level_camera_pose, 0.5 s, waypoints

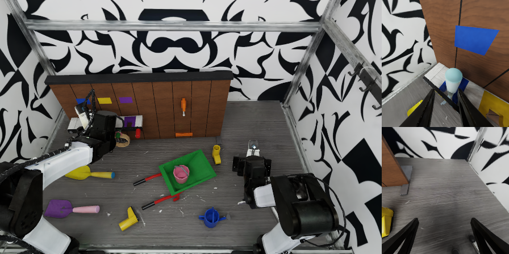R 257 804 492, 20 46 87, 98 -12 -17, 95. L -379 682 550, -65 37 67, 73 6 68, 44. Camera 870, 1 78 63, 100 -2 0
R564701373520546587598488483095 L405671388435537567573506568044

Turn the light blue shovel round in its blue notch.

L407666385476536590597502525044
